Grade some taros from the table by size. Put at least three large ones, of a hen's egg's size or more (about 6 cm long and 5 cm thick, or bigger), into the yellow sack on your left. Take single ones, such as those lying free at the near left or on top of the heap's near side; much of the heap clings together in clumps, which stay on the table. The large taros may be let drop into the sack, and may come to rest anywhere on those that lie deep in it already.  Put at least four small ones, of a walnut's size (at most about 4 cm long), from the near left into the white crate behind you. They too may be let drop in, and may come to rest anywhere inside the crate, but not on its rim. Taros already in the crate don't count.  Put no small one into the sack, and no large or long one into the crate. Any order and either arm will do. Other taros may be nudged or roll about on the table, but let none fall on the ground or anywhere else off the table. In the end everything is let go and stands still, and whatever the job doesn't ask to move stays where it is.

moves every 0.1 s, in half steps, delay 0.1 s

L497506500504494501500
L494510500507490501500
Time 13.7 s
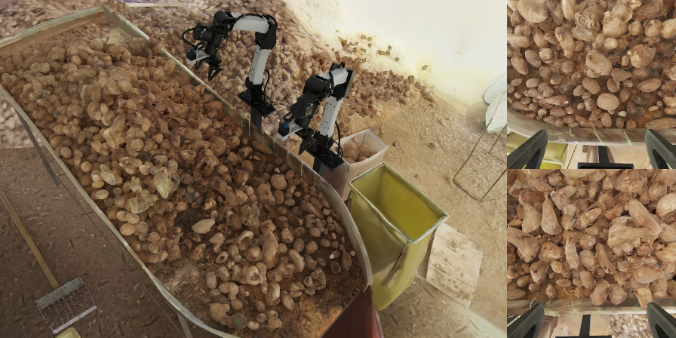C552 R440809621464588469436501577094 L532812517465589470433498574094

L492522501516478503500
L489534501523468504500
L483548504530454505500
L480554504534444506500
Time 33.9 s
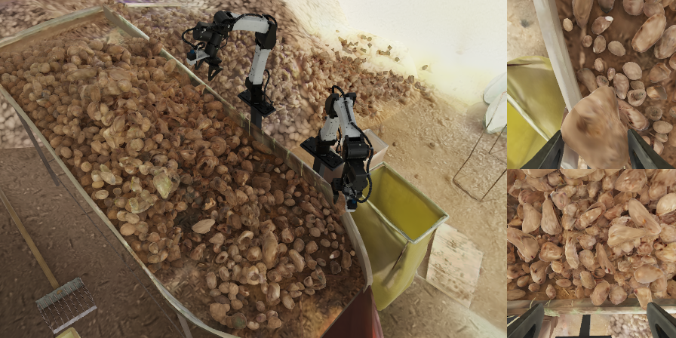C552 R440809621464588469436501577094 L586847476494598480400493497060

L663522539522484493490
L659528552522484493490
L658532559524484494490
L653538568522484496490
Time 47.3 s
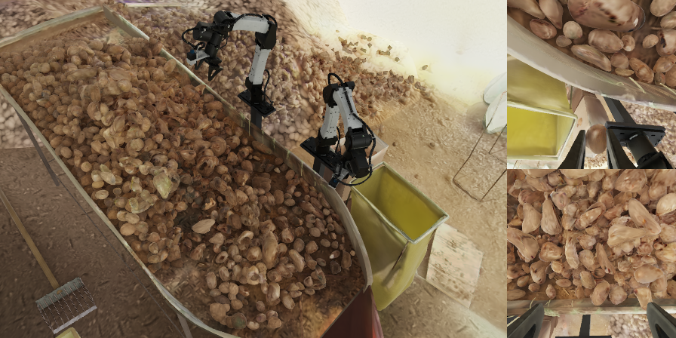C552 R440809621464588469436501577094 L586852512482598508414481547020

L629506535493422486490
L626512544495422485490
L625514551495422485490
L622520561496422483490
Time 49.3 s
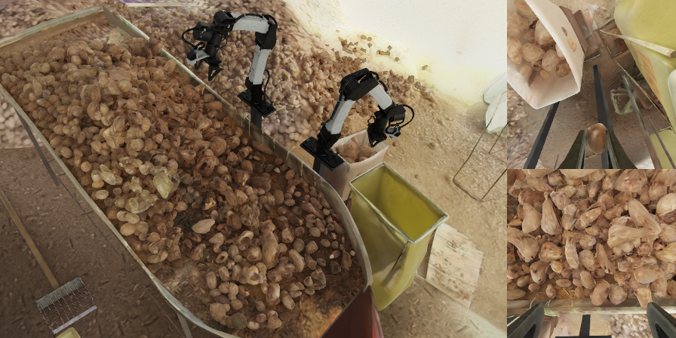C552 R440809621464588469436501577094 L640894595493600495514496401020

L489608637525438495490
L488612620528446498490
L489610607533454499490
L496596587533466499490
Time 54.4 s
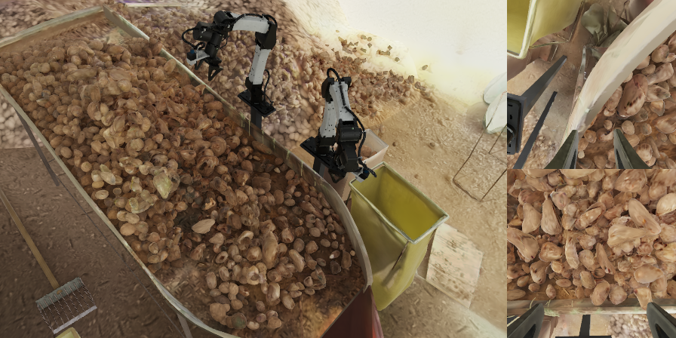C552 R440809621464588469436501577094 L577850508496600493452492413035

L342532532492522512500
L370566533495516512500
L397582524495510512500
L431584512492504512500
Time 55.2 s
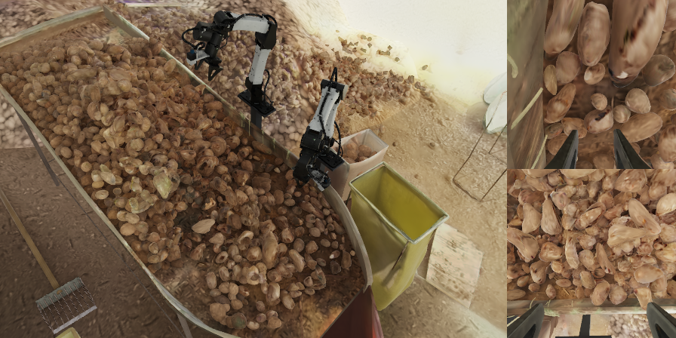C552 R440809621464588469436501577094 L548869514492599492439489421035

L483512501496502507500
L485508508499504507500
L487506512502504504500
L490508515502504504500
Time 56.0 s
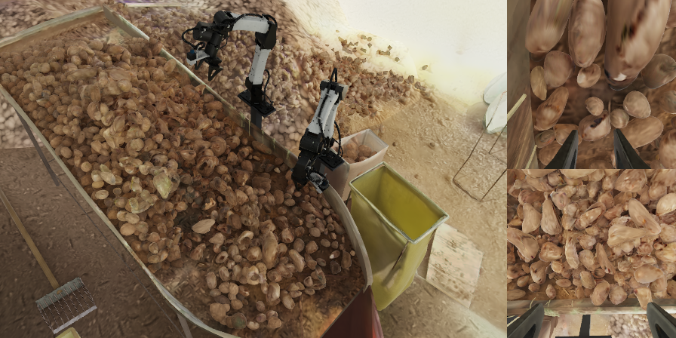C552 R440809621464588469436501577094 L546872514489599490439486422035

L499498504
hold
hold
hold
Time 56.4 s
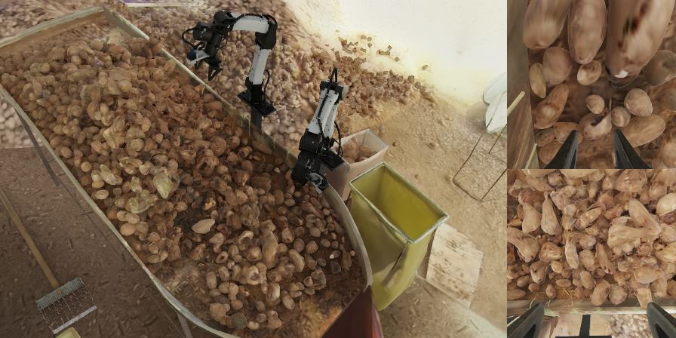C552 R440809621464588469436501577094 L546872514489599491439486422035

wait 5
L500512497
L498526499
L498534499
L497534495
L494532492
L495534493
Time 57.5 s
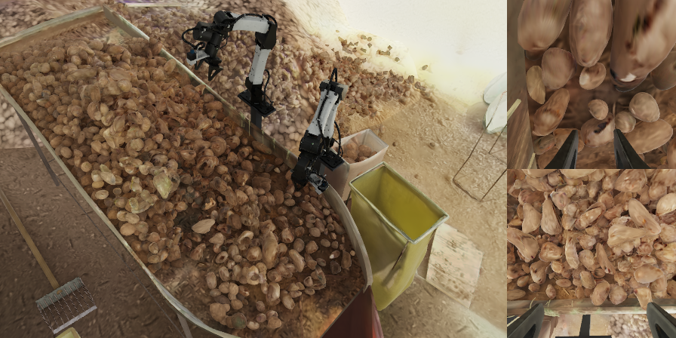C552 R440809621464588469436501577094 L546875515488599490439485422035

L495536496
L497534497
L497532497
L496532499
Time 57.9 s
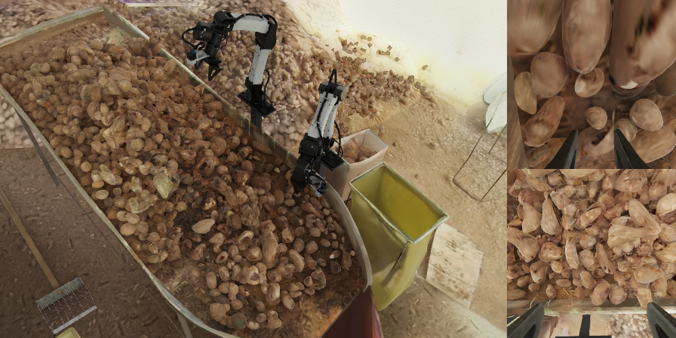C552 R440809621464588469436501577094 L546878514488599489439484422035

L496532499
L497532500
L497530500
L499528502
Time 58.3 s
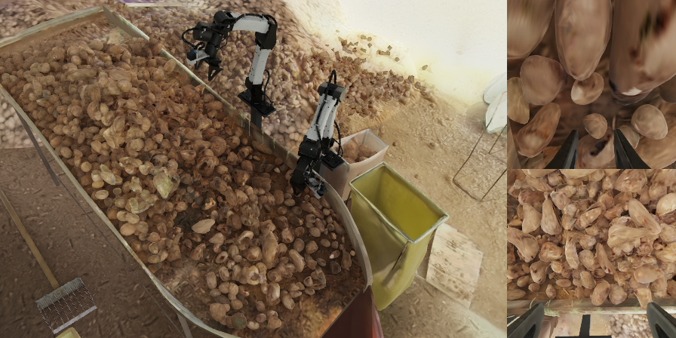C552 R440809621464588469436501577094 L545881513488599489439484422035

L499526502
L497526503
L499522504
L499520504
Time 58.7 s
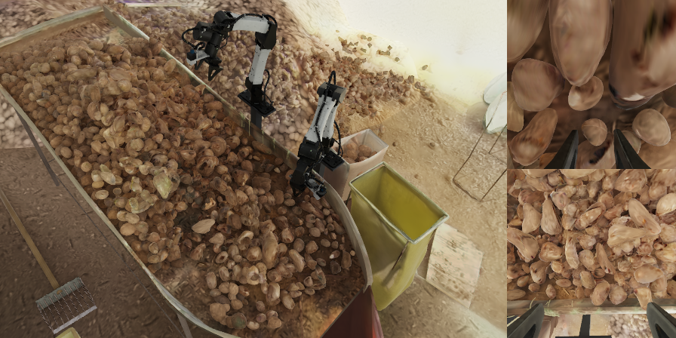C552 R440809621464588469436501577094 L545882513487599489439483423035

L502518504
L500518506
L500518506
L500514506
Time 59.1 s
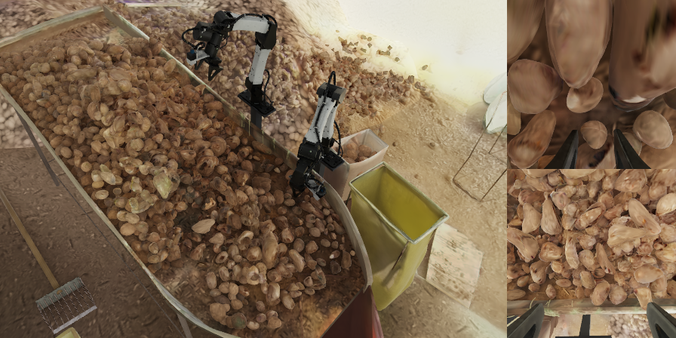C552 R440809621464588469436501577094 L545883513488599489439484423035

L500508503
hold
hold
hold
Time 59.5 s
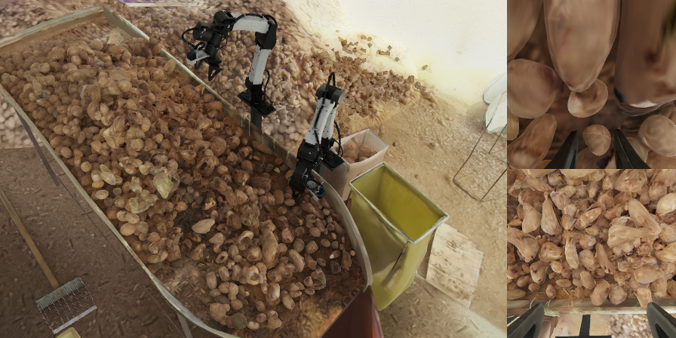C552 R440809621464588469436501577094 L545885513488599491439486422035

L502500501500500500465
L502500501500500500465
L502500501500500500477
L502498501500500500477
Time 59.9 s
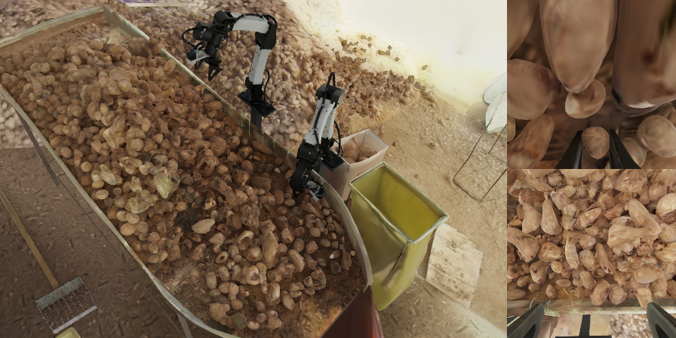C552 R440809621464588469436501577094 L544885513488599490439485422024

L500498500500500500477
hold
L501482498
L501466498
L504432498
L505398497
L514354493496498502490
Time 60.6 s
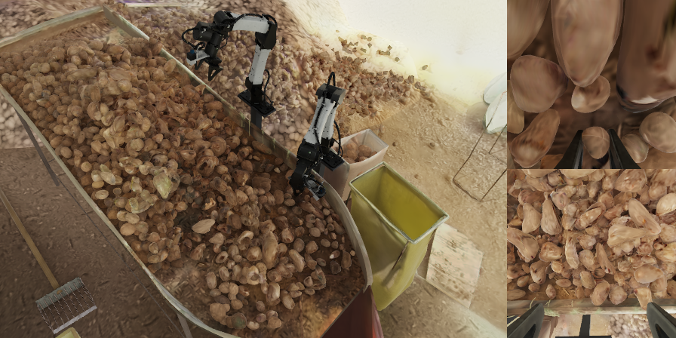C552 R440809621464588469436501577094 L545882514489599492439487422024

L524332500497496500490
L560332504503488497490
L593342509507480495490
L634378514512468492490
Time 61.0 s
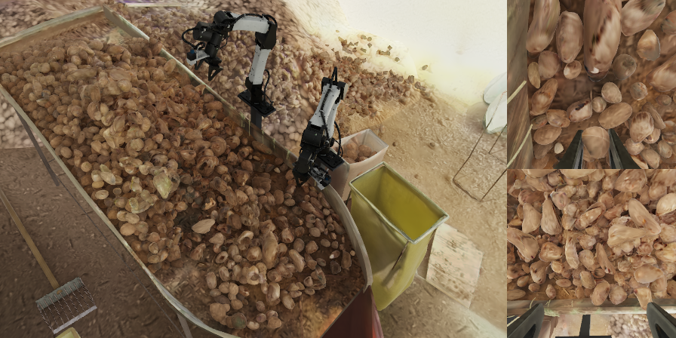C552 R440809621464588469436501577094 L547858508487598486443481420024

L656406516514462493490
L667440524514456493490
L669460528511456496490
L664480540508456497490
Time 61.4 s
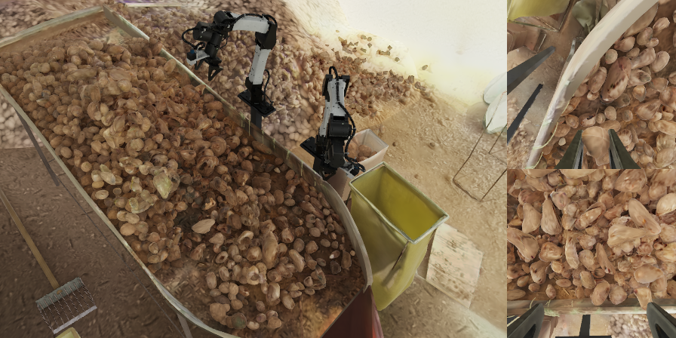C552 R440809621464588469436501577094 L573846507493599488468486406024

L659492546507456498490
L651506558505458497490
L648518568507458498490
L636536584508458499490
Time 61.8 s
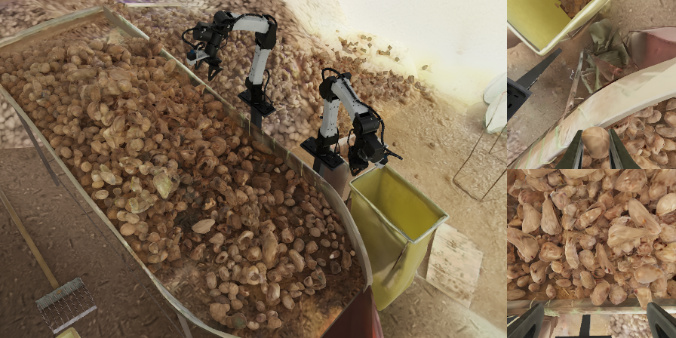C552 R440809621464588469436501577094 L601846514497599490499490401024

L631548590507458498490
L623558597507460498490
L620562600505460497490
L611566610504462495490
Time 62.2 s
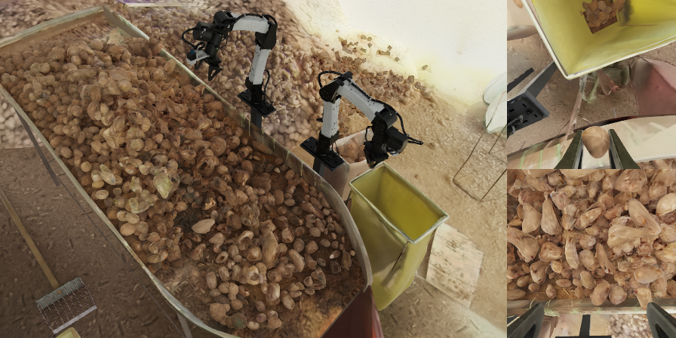C552 R440809621464588469436501577094 L621854530497600494530495405024

L604568618504462493490
L592570626504464493490
L585572630505464491490
L570574638507464492490
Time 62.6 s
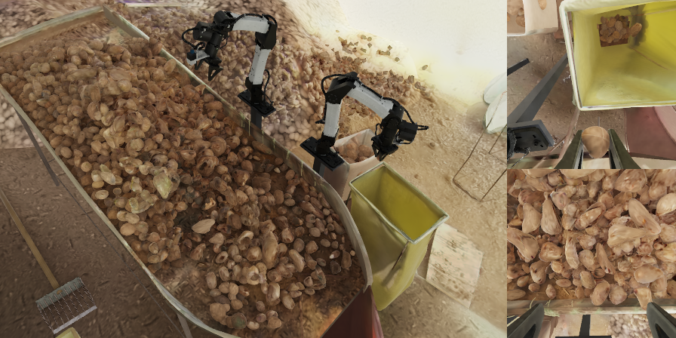C552 R440809621464588469436501577094 L635866550497600494555497417024

L561574643507464492490
L547576650507466492490
L536576654508466494490
L522580652510468495490
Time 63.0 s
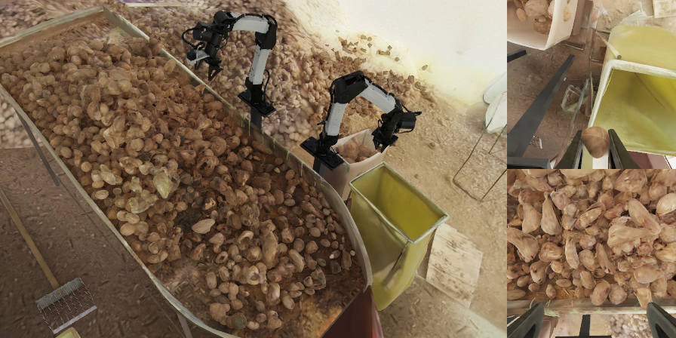C552 R440809621464588469436501577094 L642878573497600495575499434024

L512582651511468494490
L500592649514470496490
L491598647515470498490
L485610638518474500490
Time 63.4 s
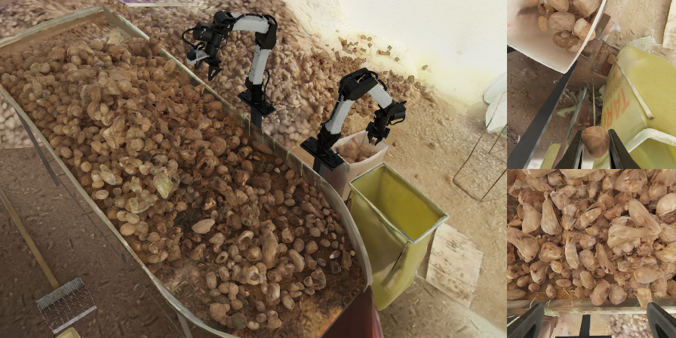C552 R440809621464588469436501577094 L641893596496600496589501454024

L479616630523476501490
L479618612526480504490
L480616599529482504490
L486600580529486504490
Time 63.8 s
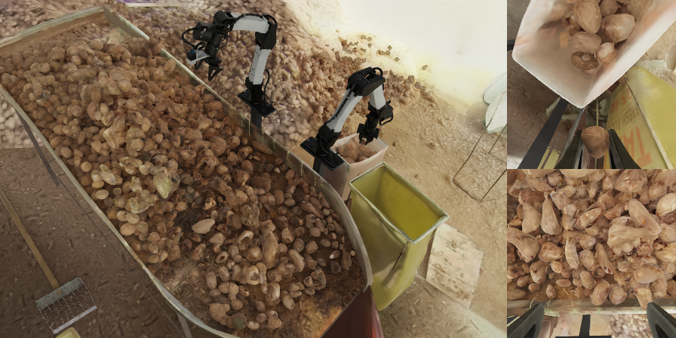C552 R440809621464588469436501577094 L635913612492600501595508469024

L488586569529488504490
L494560553524490503490
L496544544523492501490
L502524537517494499524
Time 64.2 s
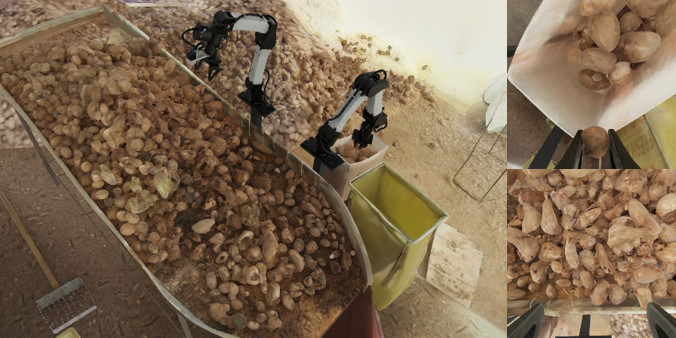C552 R440809621464588469436501577094 L632927618488599509596514474024

L504514532514494499524
L499506526510496501520
L497504521507496501500
L496502520507496501500
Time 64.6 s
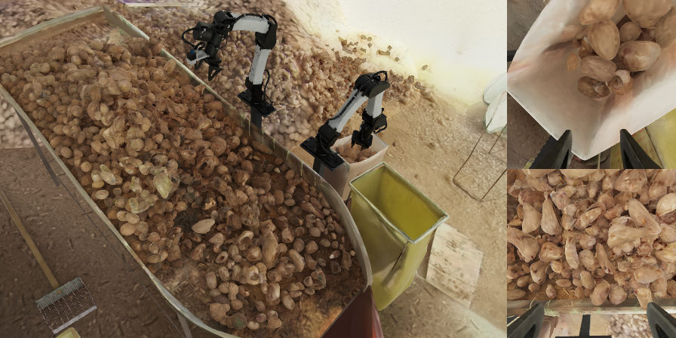C552 R440809621464588469436501577094 L633929620489599512596514475046

L494502519506496502500
L495502517506496502500
L495502514505496504500
L499502510
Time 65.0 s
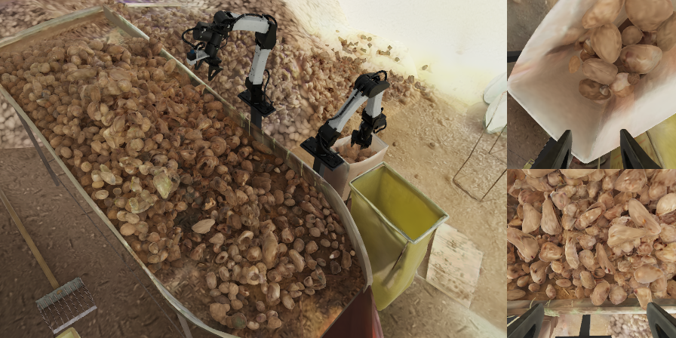C552 R440809621464588469436501577094 L632929621488598514596515477046

L503500508
L503498505
hold
hold
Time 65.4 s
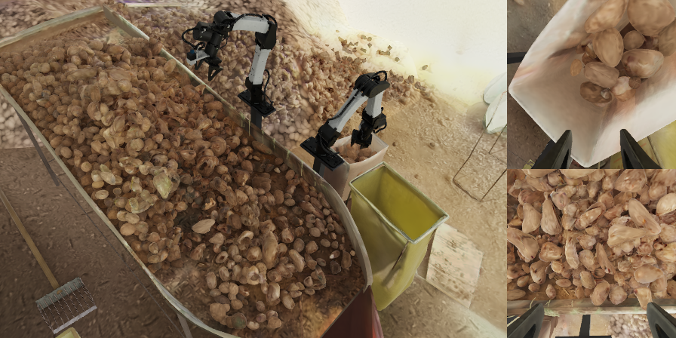C552 R440809621464588469436501577094 L632929623488598515596515478046

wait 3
L502486494496502499500
L506472490494504498500
L515440476488510495500
L526410467485516490500
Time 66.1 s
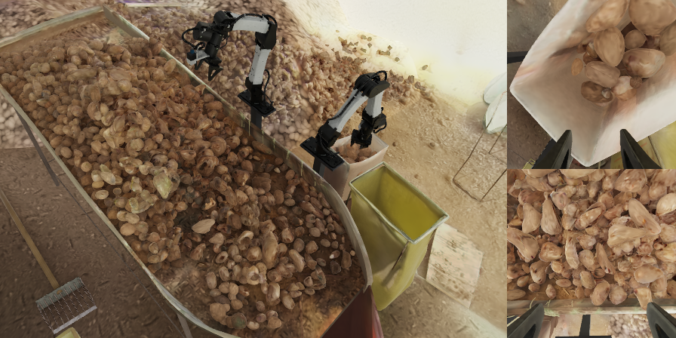C552 R440809621464588469436501577094 L632929622487598514596516478046

L543376445482524484500
L544362419479532484500
L537366381474542490500
L524374357473546495500
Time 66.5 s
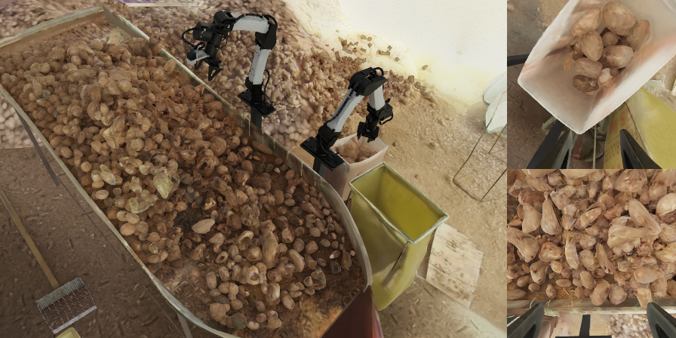C552 R440809621464588469436501577094 L640911618497599512595507470046

L511384342476548500500
L505390337479548503500
L494398333482550503500
L490402335486548504500
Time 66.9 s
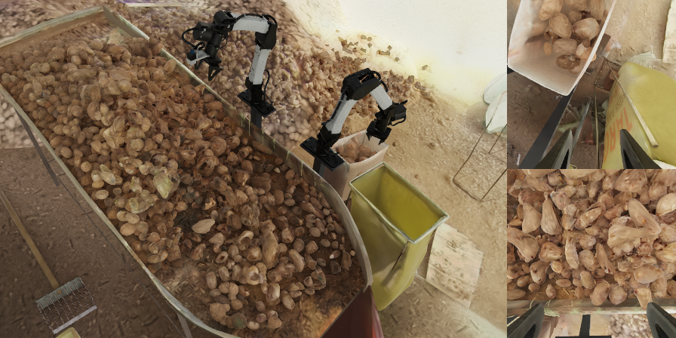C552 R440809621464588469436501577094 L645893597501600506584503446046

L485402338490546499469
L481402340491546498469
L462404342494546498483
L451406346494544498500
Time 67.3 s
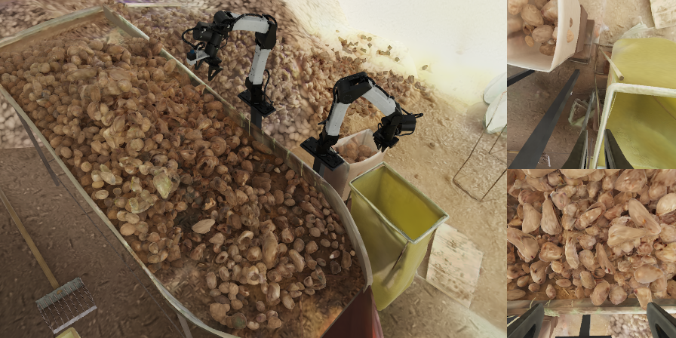C552 R440809621464588469436501577094 L645880572502600504565501424016

L435408353494546498500
L424408359495546496500
L409410370495546496500
L400412378497546495500
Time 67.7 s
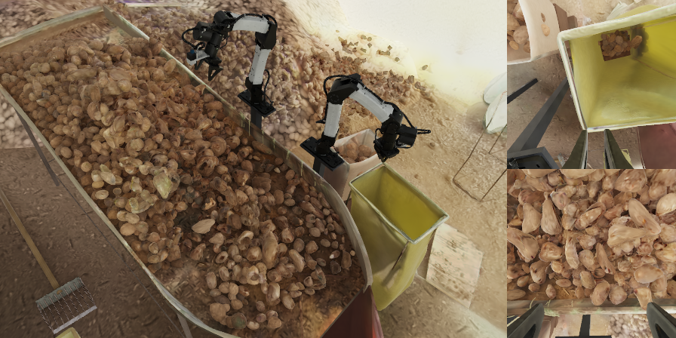C552 R440809621464588469436501577094 L637868546506600502539499408016

L388418391498548493500
L380420400498548493500
L370426415498550493500
L363430426498550490500
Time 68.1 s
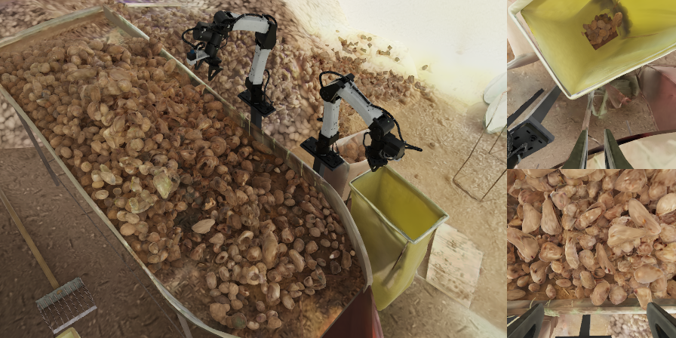C552 R440809621464588469436501577094 L620857525509600499509498400016

L354440442496552489500
L348446452494552489500
L345458471492552491500
L343464479489552491500
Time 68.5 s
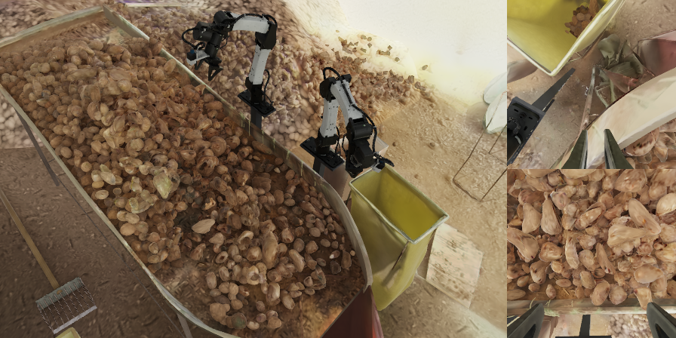C552 R440809621464588469436501577094 L595850513512599495474498403016

L343476498488552492500
L343484509485552492500
L350504526484550494500
L356526534484550494500
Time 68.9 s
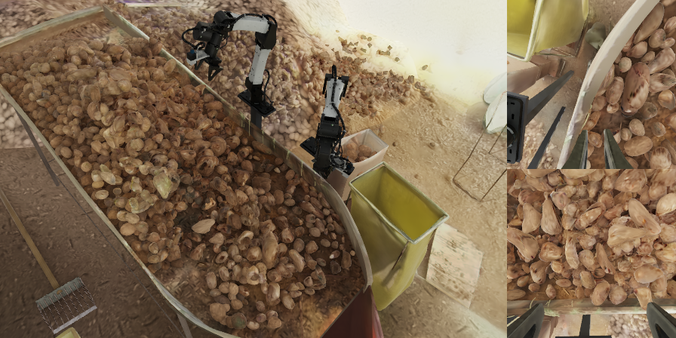C552 R440809621464588469436501577094 L567849511514598488443498418016

L389562530484540497500
L415584518484530500500
L452588500486516504500
L469584486485510505500
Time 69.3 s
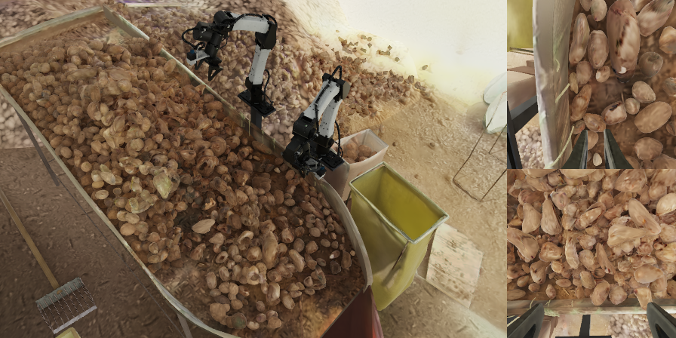C552 R440809621464588469436501577094 L550860518514598483424500435016

L480564480486506507500
L485550481486506507500
L485526484489506506500
L488512489490506505500
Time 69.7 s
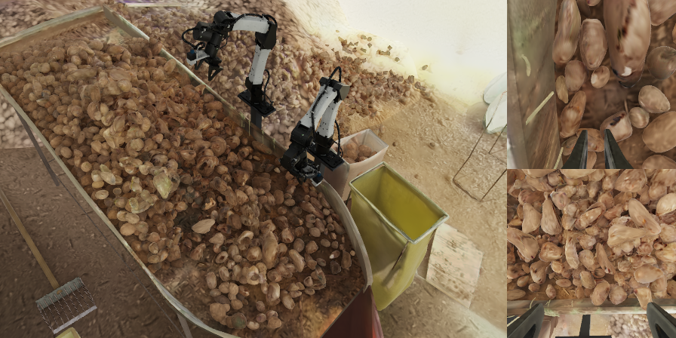C552 R440809621464588469436501577094 L549870518513597480424497436016

L491506492493506502500
L494506498496504502500
L496506502497506500500
L496506502
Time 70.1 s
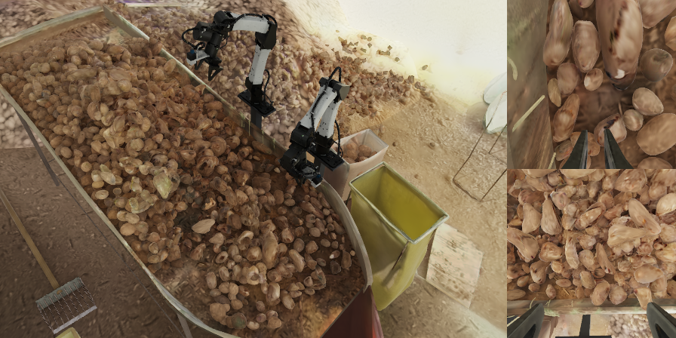C552 R440809621464588469436501577094 L548870516511597478424494436016

L497504503
hold
hold
hold
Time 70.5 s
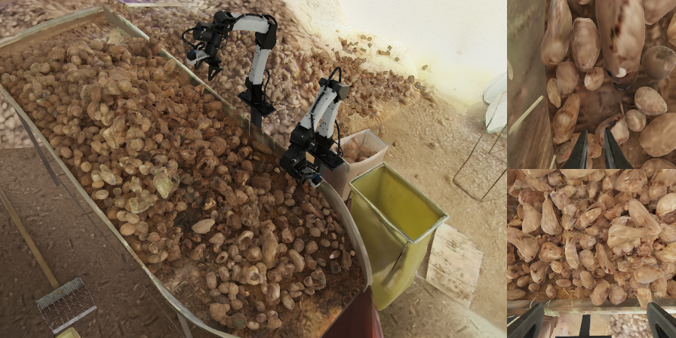C552 R440809621464588469436501577094 L548872517512597478423495437016

hold
hold
hold
hold
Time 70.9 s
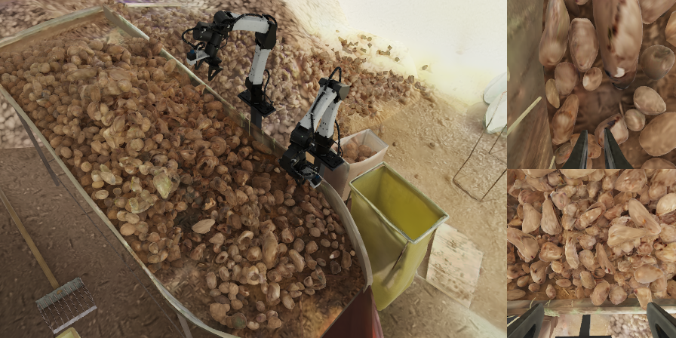C552 R440809621464588469436501577094 L547872516511597477422494438016

hold
hold
hold
hold
hold
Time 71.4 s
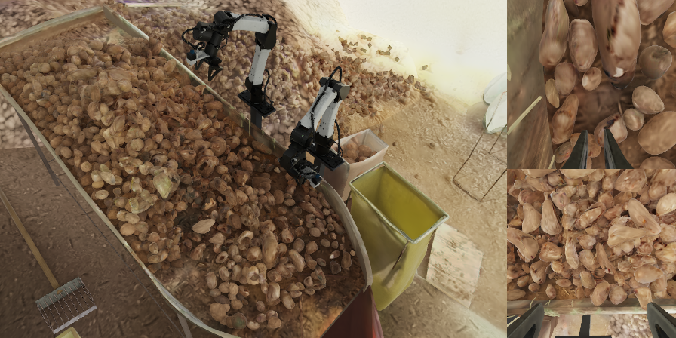C552 R440809621464588469436501577094 L547871516511597476422494438016

hold
L505514497
L509526492
L509532489
L506532484
L503530481
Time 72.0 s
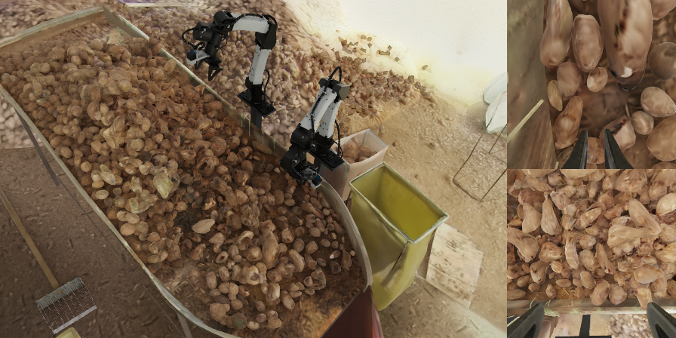C552 R440809621464588469436501577094 L548874517511597477421495439016

L503532484
L503532487
L503530487
L503530487
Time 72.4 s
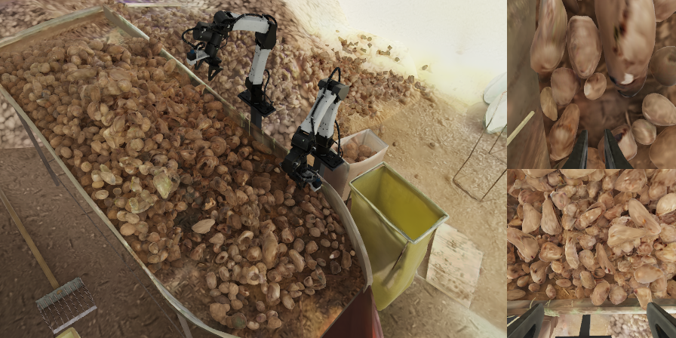C552 R440809621464588469436501577094 L549877516511596476421493439016

L504530490
L505530491
L505528491
L505526491
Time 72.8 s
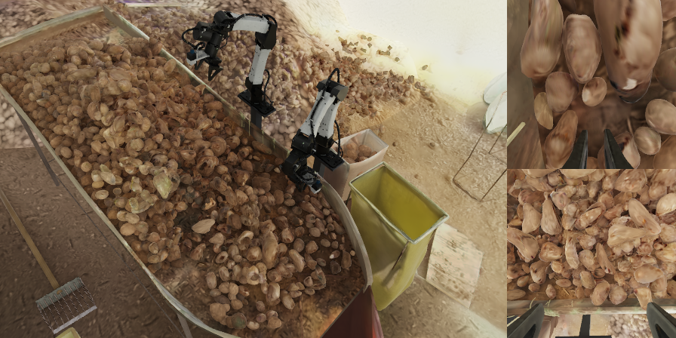C552 R440809621464588469436501577094 L549880515511596476421493439016

L504526493
L504524493
L504522493
L507520492503496500506
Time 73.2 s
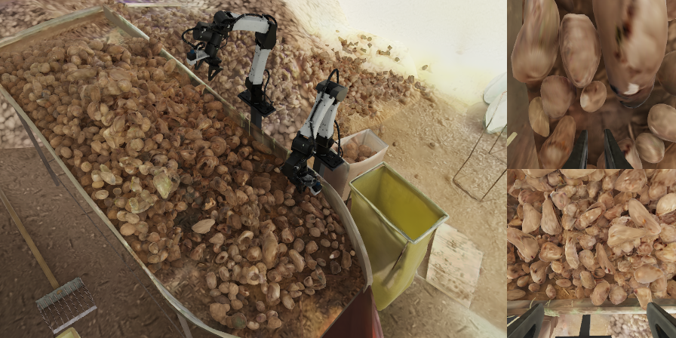C552 R440809621464588469436501577094 L549881514511596475421493439016

L508518494504496501506
L510518495504496501511
L509516492504498501508
L508516494
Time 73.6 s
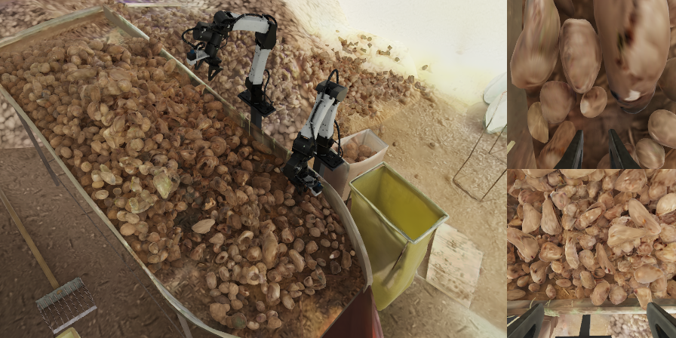C552 R440809621464588469436501577094 L550882513511596475422492438027

L509516492
L512516489
L515516486506498500500
L517516483506498500500
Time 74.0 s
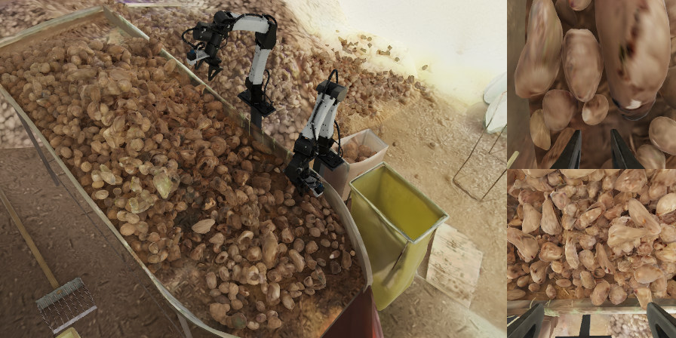C552 R440809621464588469436501577094 L552882512511596474422492438028

L516516482507500501500
L511512481
L507512482
L503510487
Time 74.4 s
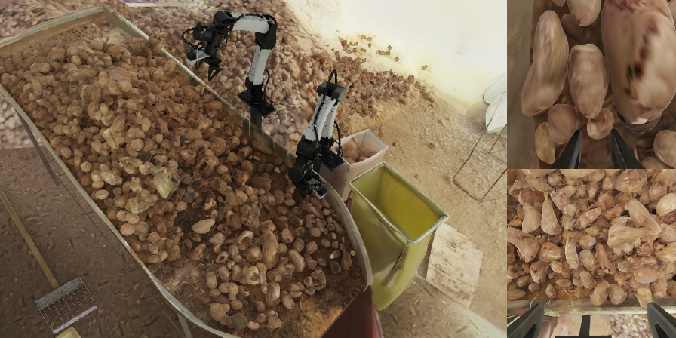C552 R440809621464588469436501577094 L554883510511596475422493438028

L501510490
L499510492
L499510492
L499510492
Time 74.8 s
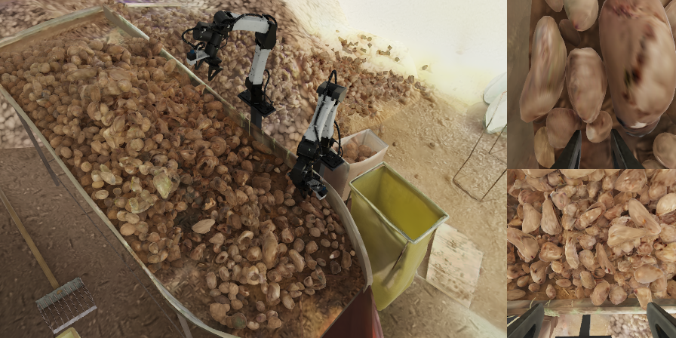C552 R440809621464588469436501577094 L554883509511596475421493439028

L499508492
L500508494
L498504499
hold
